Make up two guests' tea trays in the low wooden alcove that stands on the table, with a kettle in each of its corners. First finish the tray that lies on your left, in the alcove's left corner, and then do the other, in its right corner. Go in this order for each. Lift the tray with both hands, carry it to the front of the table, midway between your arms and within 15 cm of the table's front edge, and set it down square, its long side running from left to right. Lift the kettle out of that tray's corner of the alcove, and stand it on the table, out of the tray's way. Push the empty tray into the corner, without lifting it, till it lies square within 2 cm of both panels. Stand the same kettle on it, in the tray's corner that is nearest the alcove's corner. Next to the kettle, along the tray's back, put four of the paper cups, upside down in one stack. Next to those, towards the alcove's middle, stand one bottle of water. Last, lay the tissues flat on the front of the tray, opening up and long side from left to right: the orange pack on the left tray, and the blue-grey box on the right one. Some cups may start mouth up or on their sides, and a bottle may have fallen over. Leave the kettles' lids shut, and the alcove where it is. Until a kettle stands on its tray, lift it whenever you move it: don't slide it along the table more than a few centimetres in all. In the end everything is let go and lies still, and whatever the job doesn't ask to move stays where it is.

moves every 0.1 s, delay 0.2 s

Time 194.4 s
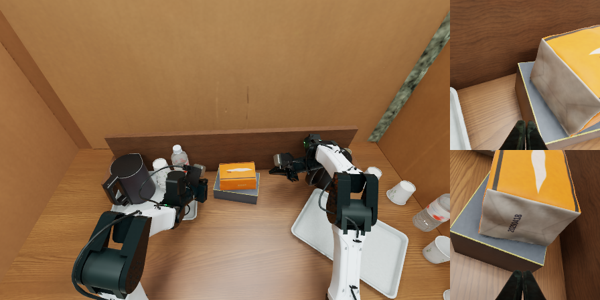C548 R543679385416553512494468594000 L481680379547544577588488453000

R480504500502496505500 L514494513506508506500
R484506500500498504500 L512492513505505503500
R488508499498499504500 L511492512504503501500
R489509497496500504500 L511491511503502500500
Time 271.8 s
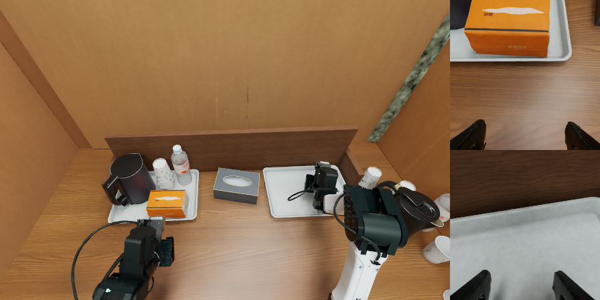C548 R597697391525551582596495474042 L449673320499570571600500502054

R529464465511524498500
R531464465511524497500
R532465464511524497500
R522470474509518498500
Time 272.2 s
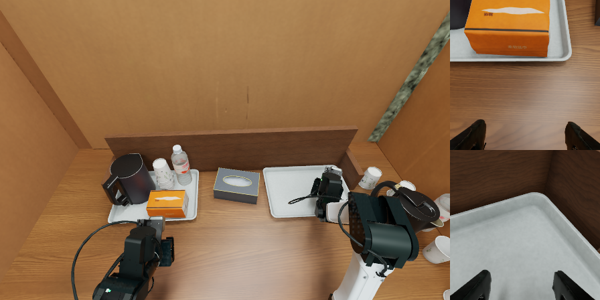C548 R605692381546546576587493452042 L449673320499570571600500502054

R523471473510518498500
R526471468510520498500
R529471462510522498500
R531470460510524497500
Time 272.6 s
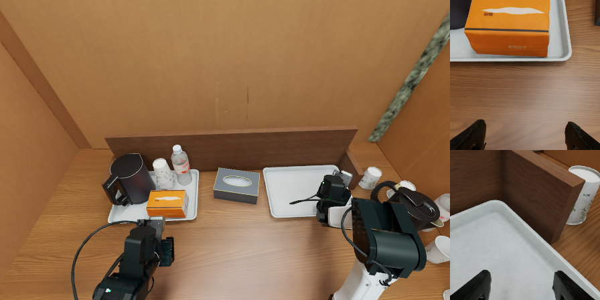C548 R611688373562541568576492435042 L449673320499570571600500502054

R530471460509524497500
R529474462509523497500
R521478471508516498500
R521483483508512498500
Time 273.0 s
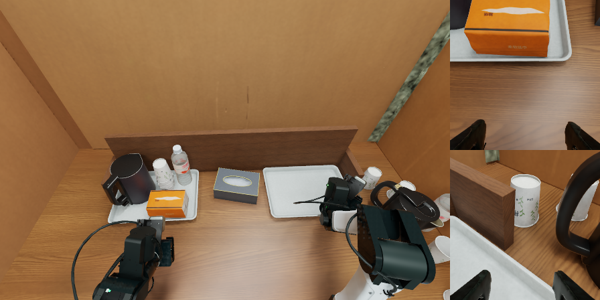C548 R621682362579534551557493418042 L449673320499570571600500502054

R522487492507509499500
R522489498507508499500
R516490502506505499500
R512489506506502499500
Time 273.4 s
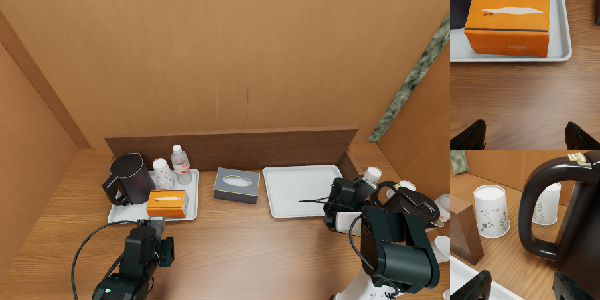C548 R626681358584532543547494412042 L449673320499570571600500502054

R511488508506500500500
R512489509505499500500
R510489510505498500500
R508490511505497500500
